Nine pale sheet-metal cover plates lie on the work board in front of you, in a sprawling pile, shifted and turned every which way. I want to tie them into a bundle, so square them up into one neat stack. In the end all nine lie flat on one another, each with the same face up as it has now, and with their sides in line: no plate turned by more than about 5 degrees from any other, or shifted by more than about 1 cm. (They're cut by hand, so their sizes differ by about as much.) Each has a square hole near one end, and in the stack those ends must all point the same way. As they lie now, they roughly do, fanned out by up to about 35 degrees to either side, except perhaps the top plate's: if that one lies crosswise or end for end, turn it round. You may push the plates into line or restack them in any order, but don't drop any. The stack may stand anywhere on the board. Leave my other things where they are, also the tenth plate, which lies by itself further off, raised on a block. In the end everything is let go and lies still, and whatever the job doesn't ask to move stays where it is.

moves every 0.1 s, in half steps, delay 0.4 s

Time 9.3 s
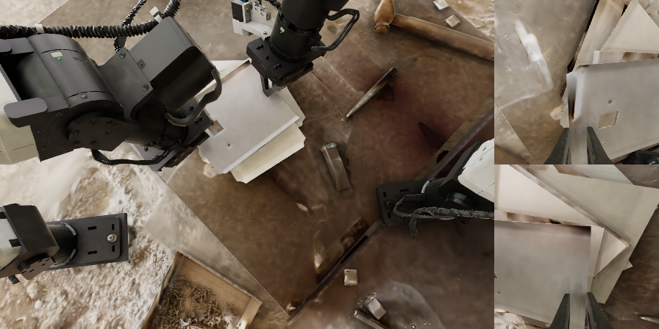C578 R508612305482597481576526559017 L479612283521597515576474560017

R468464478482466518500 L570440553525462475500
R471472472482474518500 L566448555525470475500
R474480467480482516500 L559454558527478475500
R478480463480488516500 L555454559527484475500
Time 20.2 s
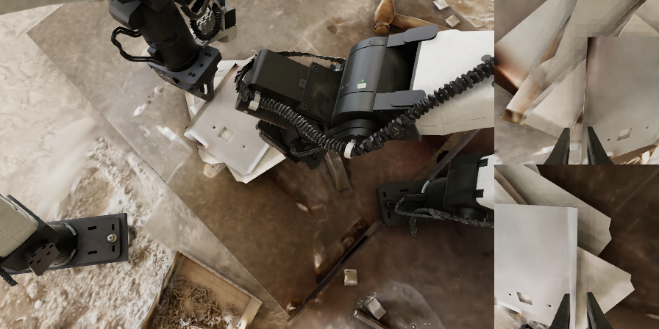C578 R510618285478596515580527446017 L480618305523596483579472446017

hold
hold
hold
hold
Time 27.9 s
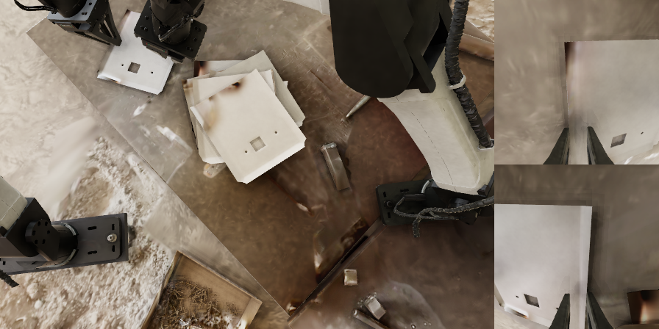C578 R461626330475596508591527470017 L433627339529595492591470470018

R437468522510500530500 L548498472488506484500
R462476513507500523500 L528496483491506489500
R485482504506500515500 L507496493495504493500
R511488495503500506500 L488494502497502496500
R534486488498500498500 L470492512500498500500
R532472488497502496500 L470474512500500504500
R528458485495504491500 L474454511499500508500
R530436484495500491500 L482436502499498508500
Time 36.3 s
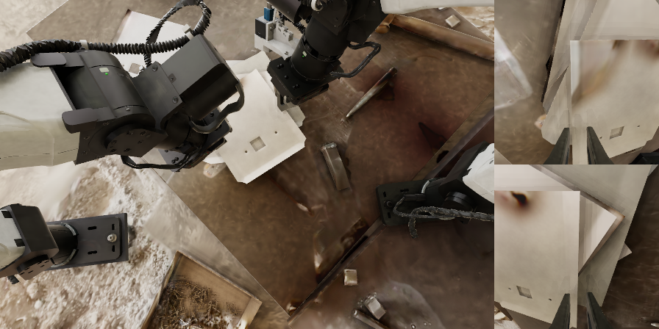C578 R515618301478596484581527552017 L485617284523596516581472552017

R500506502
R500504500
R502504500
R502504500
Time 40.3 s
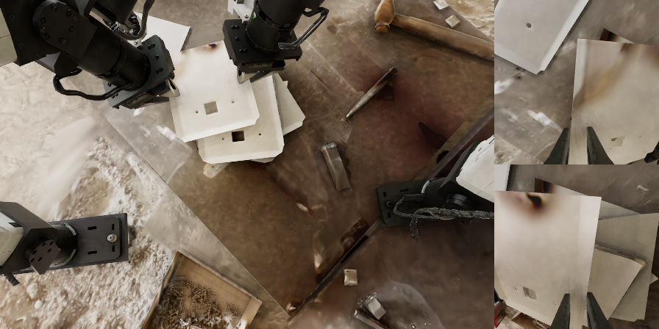C578 R496611310472595489592530524017 L466612304529595510591470529017

R370454540511530526500 L480468548502552482500
R370452542511534524500 L478470544498554482500
R376452539511532524500 L485470536496550481500
R376454537509532523500 L486470533495550479500
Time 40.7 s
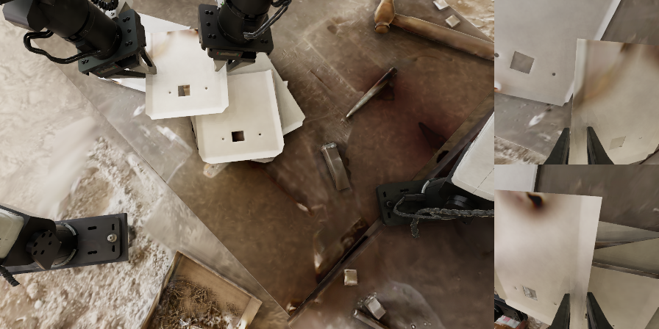C578 R486611316470595494595530509017 L455612315529596505595470513017

R375454535509534521500 L486470529491550479500
R381456534509532521500 L493470523489546478500
R387458536509532521500 L498470520487544478500
R392458539509532521500 L504470513484544480500
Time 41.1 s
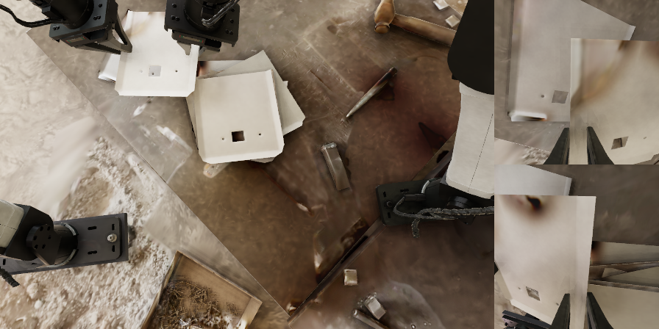C578 R474611323469595501595531493017 L444613326528596501596472495017

R411464535511522522500 L520478500482534480500
R430474526511512522500 L537488480480524481500
R444490511512504520500 L550504458478516481500
R444498509513500522500 L552512456480510481500
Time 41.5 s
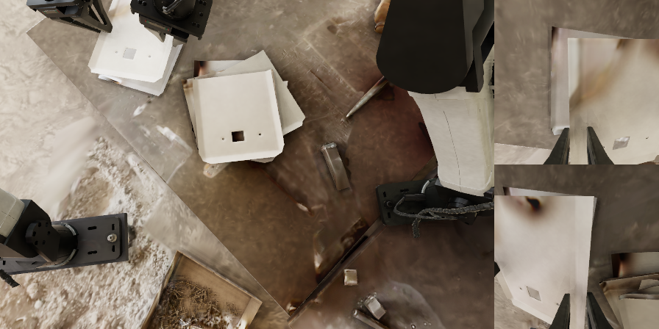C578 R464610329469595506592531476017 L434613337528596497593472478017

R444508509513500522500 L552518458480508481500
R442508511513500522500 L552524458480508481500
R440486513515498524500 L551512466482508482500
R438482514517498524500 L550508470486506484500
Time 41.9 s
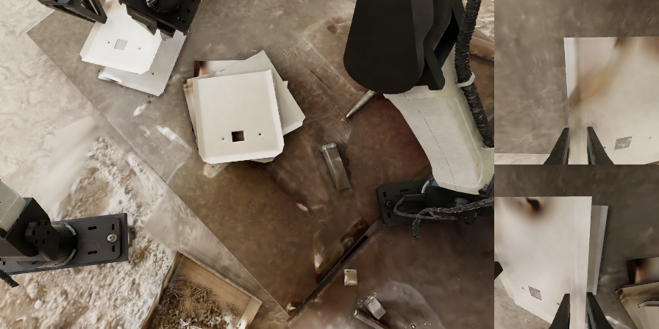C578 R460611331470595508590531469017 L431614341528596495591472469017

R438484514517498524500 L550506468486506484500
R438486514517498524500 L551508466486506484500
R438486514517498524500 L550508468484506484500
R438488514517498524500 L550508468484506484500
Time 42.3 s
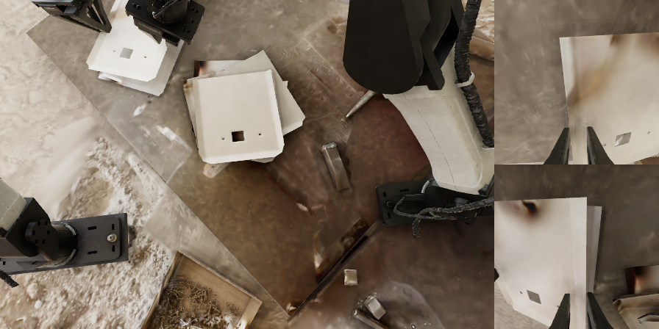C578 R461617331471596507590529469017 L432619340528596492591471469017

R438488514517498524500 L551508466484506484500
R438482512517498524500 L551504466484506484500
R438476512515498524500 L551498466484506484500
R438472512515498524500 L551494466484506484500
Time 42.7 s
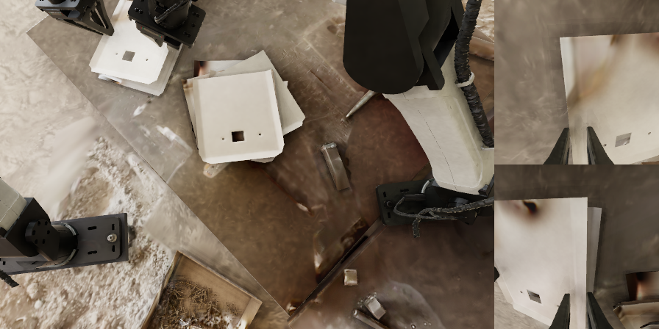C578 R461619331471595507590530469017 L432621340528596493591471469017

R438472512515498524500 L549492466484506484500
R438472512515498524500 L549492464484506484500
R438472512515498524500 L549492464484506484500
R440472515515498524500 L549492464484506484500
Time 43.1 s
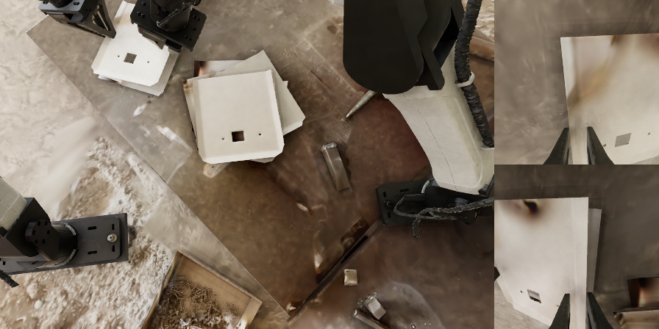C578 R461621331471595507590530469017 L432623340528596493591471469017

R442472515515498524500 L549492464484506484500
R441472517515498524500 L549492464484506484500
R441472517515498524500 L549492464482506484500
R440480513515498524500 L547496463484506484500
R438486510515498524500 L547500462484506484500
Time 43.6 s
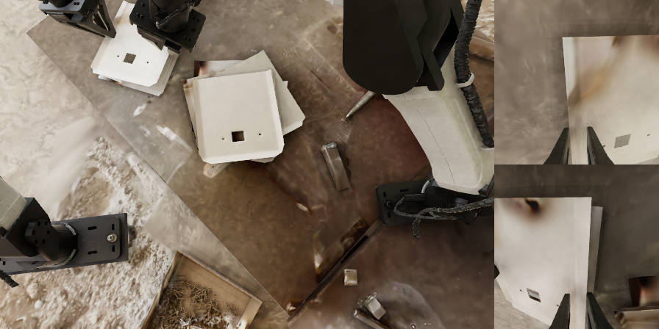C578 R461621331471595507590530469017 L432623340528596493591471469017

R437492508515498524500 L545502461484506484500
R437492508515498524500 L545500463484506484500
R436490510517500524500 L545500465484506484500
R436490512517498524500 L544500467486506484500
R436492514517498524500 L545502465486506484500
R436486516517498524500 L544500467486506484500
R437480516517498524500 L544496467486504484500
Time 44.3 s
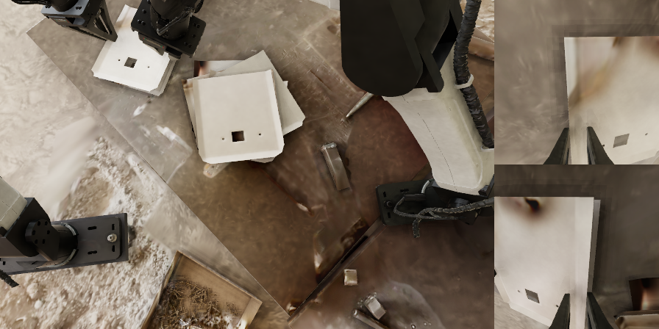C578 R461623329471596507590529468017 L432625339528596492591471469017

R437476518517498526500 L544494467486504484500
R437476518517498526500 L544494467486504484500
R437476518517498526500 L544492467486504484500
R437474518517498526500 L544492467486504484500
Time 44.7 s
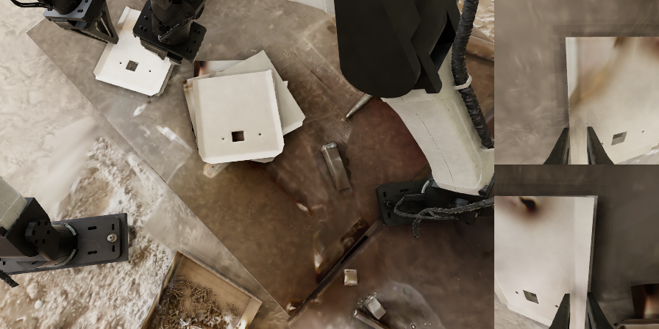C578 R460625329472596507590529468017 L432626339528596492590471469017

R437472518517498526500 L542492467486504484500
R437472518517498526500 L542492467486504484500
R437470516517498526500 L542492467486504484500
R437470518517498526500 L542492467486504484500
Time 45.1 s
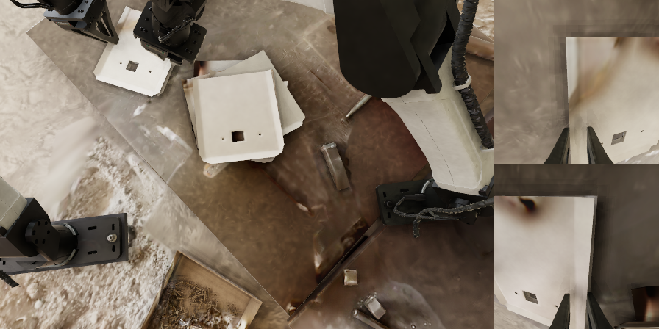C578 R460626329472596507590529468017 L432626339528596492590471468017

R461476509512498520500 L525492479489502489500
R486482502508498513500 L505494491493502491500
R509488495503500506500 L488494502497502496500
R532494488500500498500 L470494514500500500500
R530468490499506492500 L470468512498504504500
R527440491498510486500 L472440511497508508500
R523408491499508488500 L477416503497504508500
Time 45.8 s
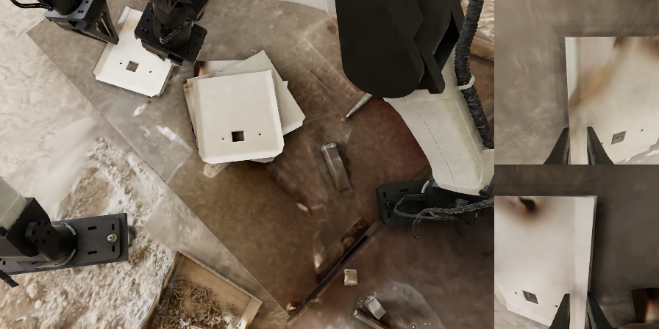C578 R461626328470595508590530468017 L432626339529596492590470468017

R523388493503506492500 L481404492497500508500
R536406486503500492500 L489420472495494507500
R549418478503496492500 L496426465497490508500
R562426469505490495500 L518434454501484508500
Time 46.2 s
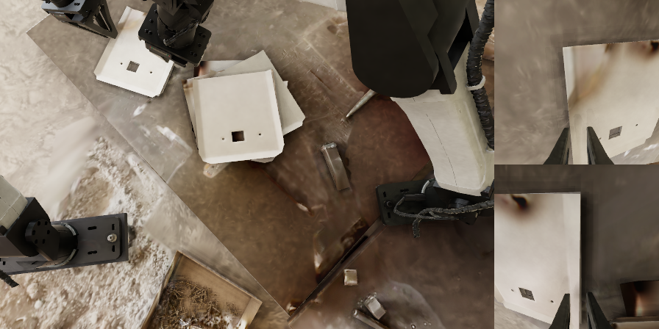C578 R462624328471596507590529467017 L432622341530595492588469464017

R575438463506484497500 L536446440501480508500
R582452460506478499500 L547462433501476508500
R575460465506476503500 L549470448507472507500
R564460468507474507500 L547472460511468505500
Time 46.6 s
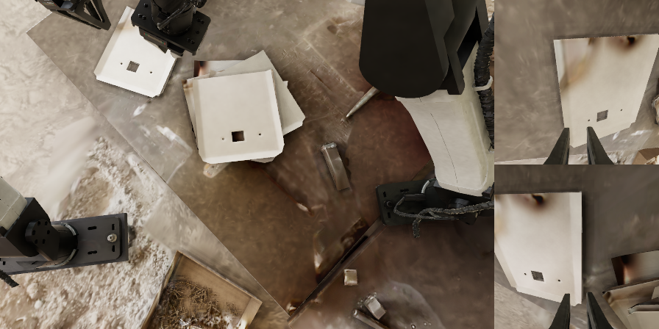C578 R465616326474596506590527466017 L433616339530595489588469466017

R560460471507472509500 L548472468514466504500
R558458471507472511500 L550472470516466504500
R558460471507472511500 L552472470516466504500
R558462469507472511500 L554474468514466504500
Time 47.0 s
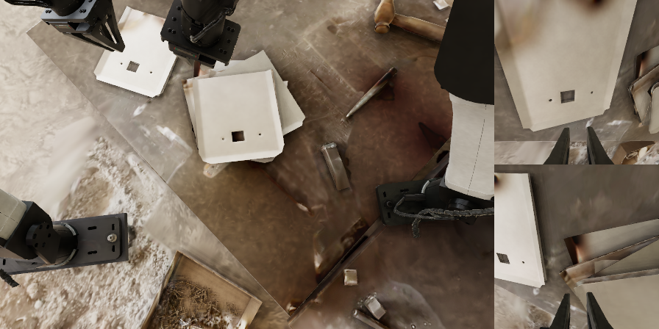C578 R478615318479598503594521473017 L442613325528595485591469473017

R539464481507480511500 L533474492514470502500
R539466481507480511500 L533476492514470502500
R543470477505478511500 L538478487514468502500
R559474467503476508500 L550478472514466502500
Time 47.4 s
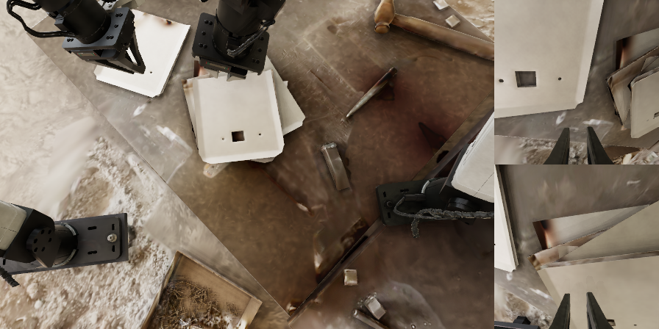C578 R489614312478598501596522484017 L453613314528595488594470482017

R541470477503480508500 L536474486516474502500
R539470477505478509500 L533474494516470502500
R546474471505478507500 L537476493516466504500
R559478465503476506500 L542480483516466504500
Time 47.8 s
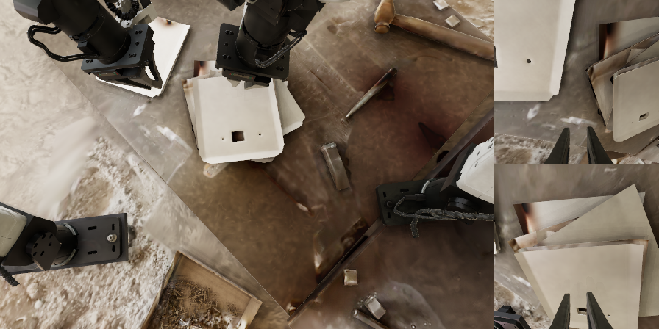C578 R496613308477597499597523492017 L461613306528595490595471491017

R546476473503480506500 L535478490518472504500
R537482478503482506500 L523484507518470502500
R531492480501484504500 L516490516518472502500
R533498480501486504500 L516494516518474502500
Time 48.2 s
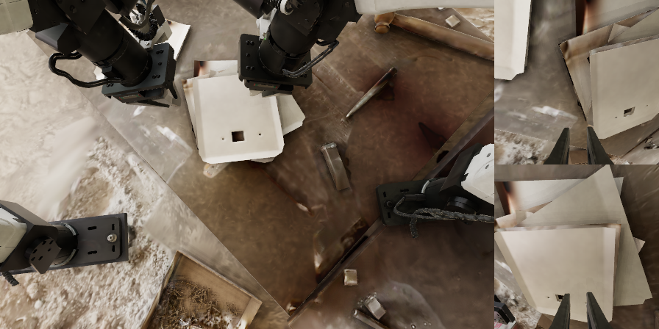C578 R504613303476597497597524501017 L469612298529595492596471499017

R522490489501488506500 L511488522520480502500
R511490495503492508500 L504490533520482500500
R502494498503494508500 L497492538520484500500
R502498496503494506500 L493496539520488500500
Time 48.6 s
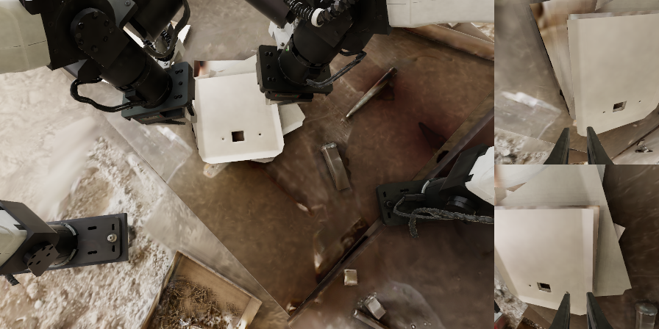C578 R510613300476597495597524507017 L475613291529596493596472506017

R502500498503496506500 L493498537520490500500
R500502498503496506500 L495498538520490500500
R500504498503496506500 L495500538520490502500
R500502498501496504500 L495498540520490502500
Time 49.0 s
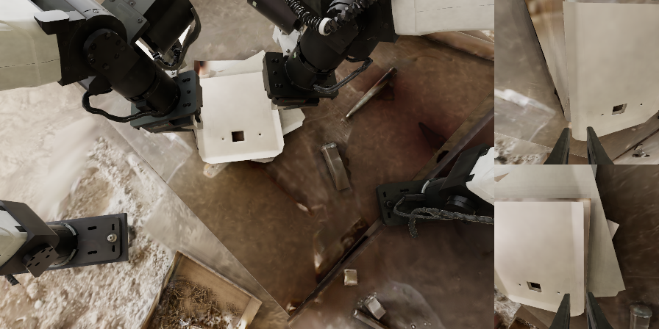C578 R511615299476597495597524509017 L477615290528596494596472509017

R500498498501496504500 L495494538518490502500
R500496498 L496492536518490502500
R502496496 L494492535516490504500
R505496495 L494492533516492504500
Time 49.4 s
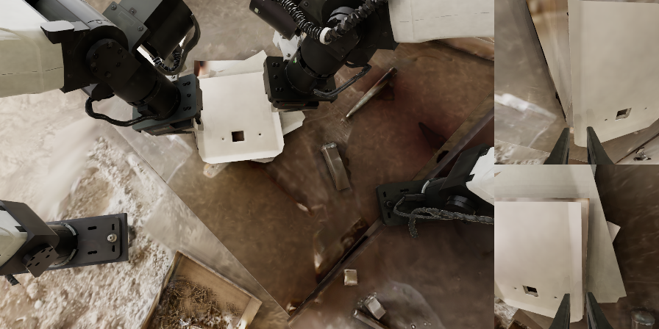C578 R512617299475597495596525510017 L477617290529596495595471510017

R507496495 L494490533516492504500
R507496495 L494490532514492504500
R504494497 L495490526512494501500
R502492498 L498490518508496499500
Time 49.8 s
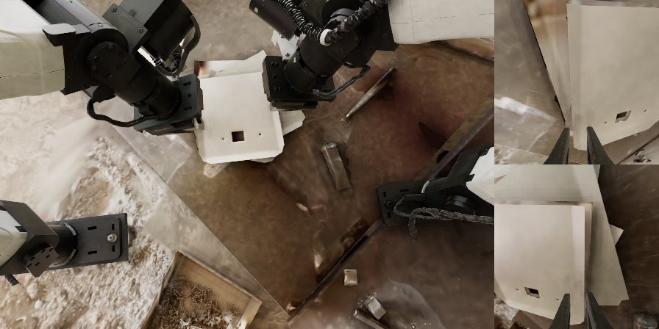C578 R511617300474597496596526510017 L477618291529595496595471510017

R502492498 L502488512506498499500
R502492498 L503488508
R502494498 L503490506
R502496500 L503490504
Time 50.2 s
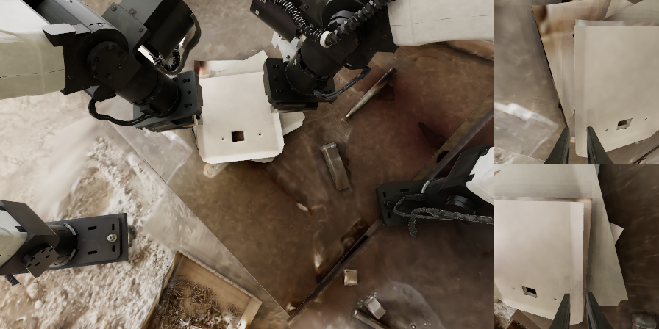C578 R511618299474597495596526511017 L476618293527596501596473511017

L503492504
L503494504
L502496502
hold
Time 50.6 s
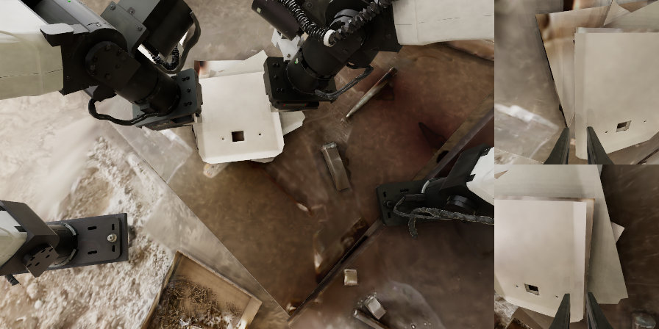C578 R511617299473596496596527512017 L476618294527596503596473511017

hold
hold
R502506500 L500506500
R504512500500502500500 L502512502498502500500
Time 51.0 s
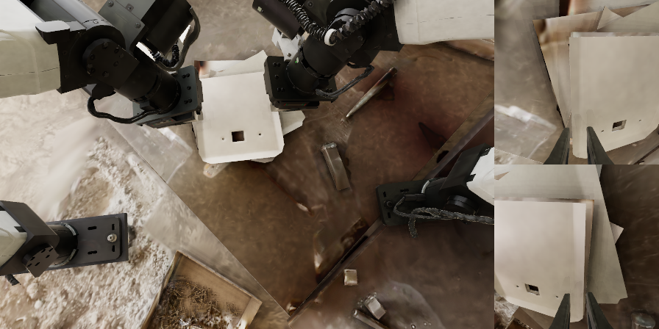C578 R511616299473596496596527512017 L476617295528596504595472511017

R504518500 L501518504
R504516500 L502518502
R495514505 L502524500
R491516509 L500532498496504501500
R491516509 L499534496496504503500
R493514507 L497534492494504503500
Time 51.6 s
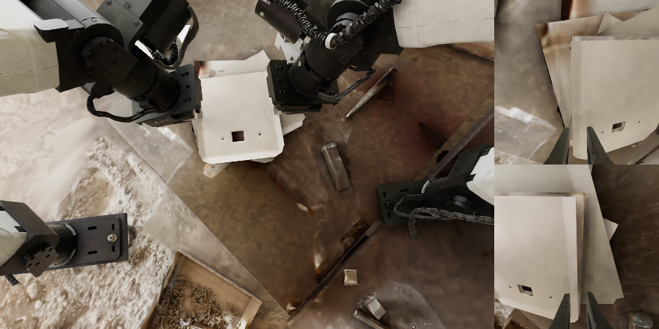C578 R513618298475597495596526511017 L476617295528596504595472511017

R491510507 L495532489493506505500
R493510507 L494530487493506505500
R493510505 L494530487493506505500
R493510505 L494530487493504505500
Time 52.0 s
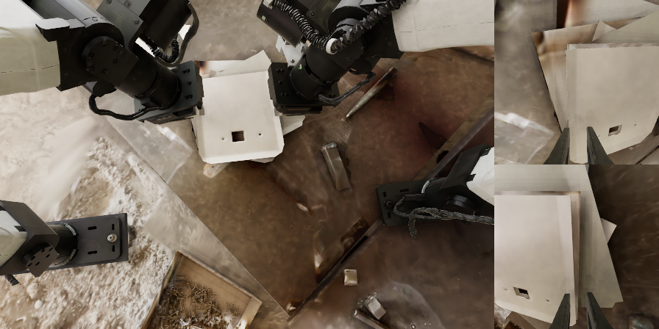C578 R513619298474597495596526511017 L477617297529595506595470511017

R496510503 L494528487494504503500
R498508502 L496520487496502503500
R500508500 L499510492
R500506500 L502502496
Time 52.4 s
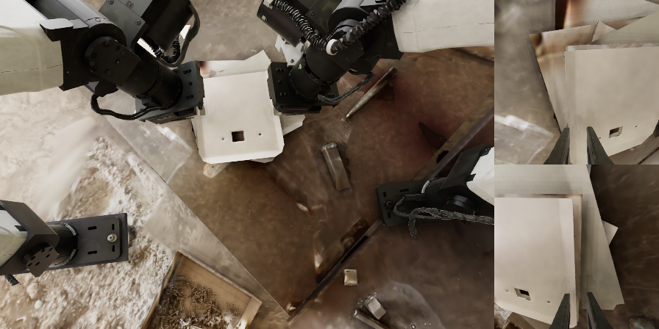C578 R513619299473596496596527511017 L477618297529596506595471510017

hold
hold
hold
hold
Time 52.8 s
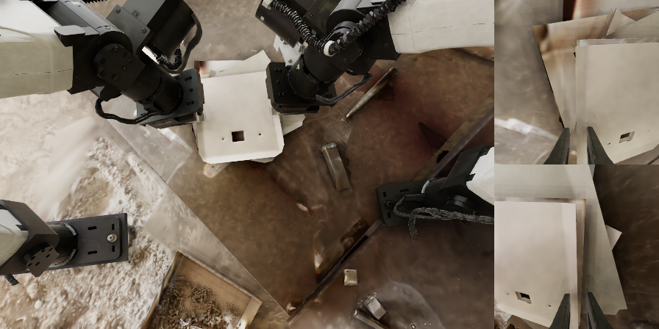C578 R512620299473596496596527511017 L476620296527596503596473510017

R494498499 L506498499
R488498499 L512498499
R482496498 L518496500
R476496499 L526496501
R467492504501500506500 L533492506501502492500
R459490507504498515500 L537490511504504486500
R445482507505496523500 L548482516507504479500
R429476507506494531500 L566476522512506471500
R433470506506494529500 L562470522512506471500
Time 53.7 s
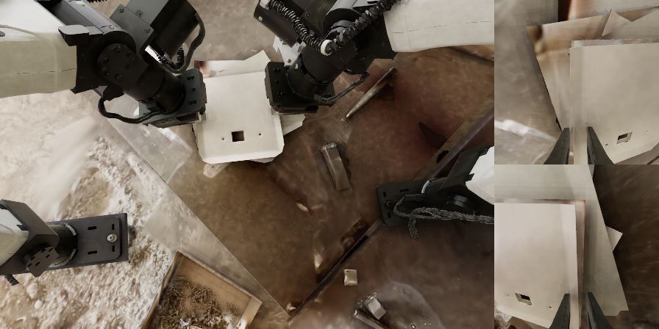C578 R512620299474596495596527510017 L477621296527596503596472510017

R435464506506494529500 L562464522510506471500
R435444506506494529500 L560444522509506473500
R437424506507494527500 L560424522509506473500
R422414514506498529500 L544416532509510473500
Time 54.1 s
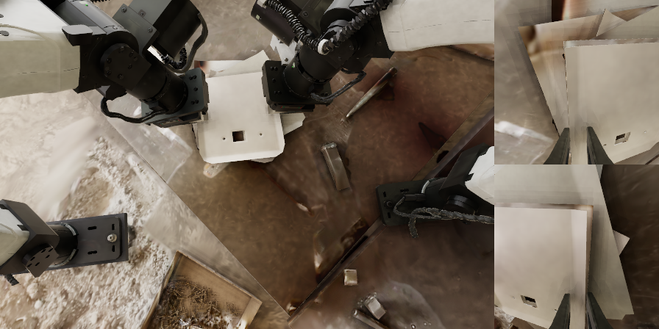C578 R510620300472596496595528510017 L478620296528596503595472510017

R406406525506502529500 L527412544509514473500
R384414538508506531500 L503426557509520475500
R369428546508510529500 L490438563509526475500
R365442548509512527500 L482448564509530477500
R389450535509510525500 L506456547507528475500
R391450535509512525500 L506462545505530474500
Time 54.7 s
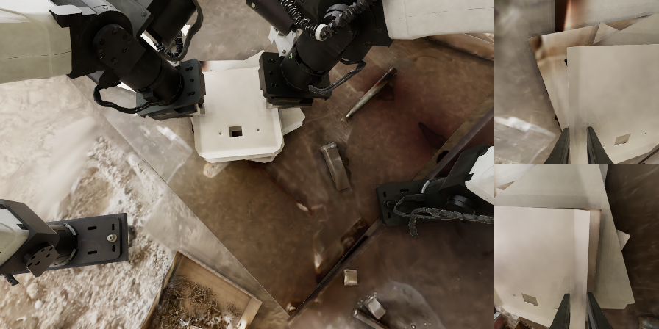C578 R508616301472596496596528508017 L476617299527596502596472509017

R384448540509514525500 L500464548503530474500
R369446552511516526500 L485464557503530476500
R362446557513518528500 L479466558501532476500
R362446555513518526500 L479466552501534476500
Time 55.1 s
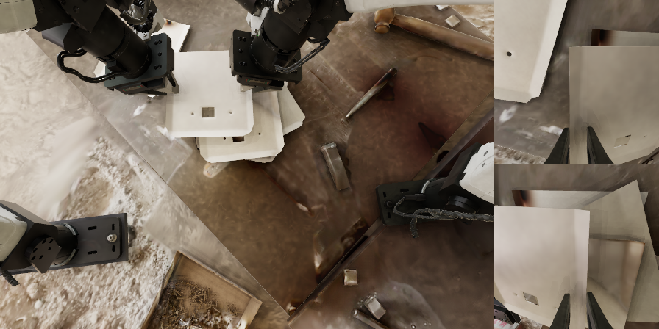C578 R498614307470595498595530501017 L465615307527596501596473503017

R362446553513518526500 L478470546497536477500
R382446540513514526500 L499470524497530477500
R382444538513514526500 L499470522495530475500
R378444541513516526500 L496470520491530477500
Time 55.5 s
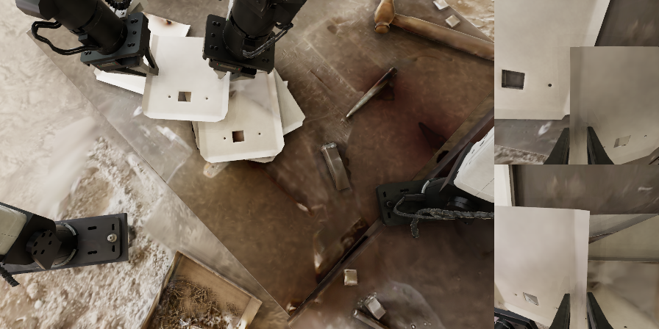C578 R487614314470595500595530492017 L455615317527596499596473495017

R362444553513518526500 L480472532489530476500
R382446542515514526500 L498474514489524476500
R384446540515514526500 L501474506487526476500
R386444538513516524500 L504472502485526478500
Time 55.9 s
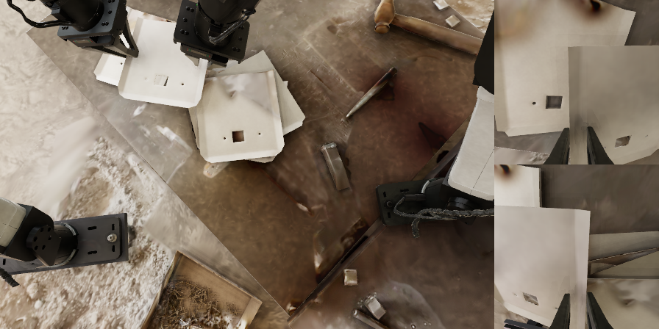C578 R478614320471596503594529483017 L446615325526596497595473484017

R379446549515516524500 L499472512483526478500
R395448537515512526500 L511476493483520478500
R420456524515506526500 L533484474480516479500
R439462517515502524500 L551492462478512479500
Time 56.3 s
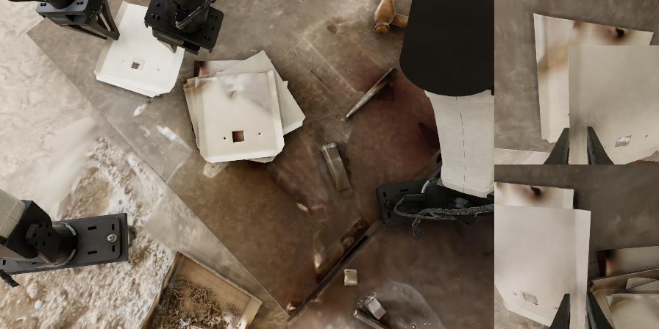C578 R468614326471596505592529475017 L437615334526596495593473475017

R441472519517500524500 L553502462478508479500
R439480519517498524500 L553510462478506479500
R439488519517498526500 L553512462480506479500
R437488520517498526500 L551510462482506482500
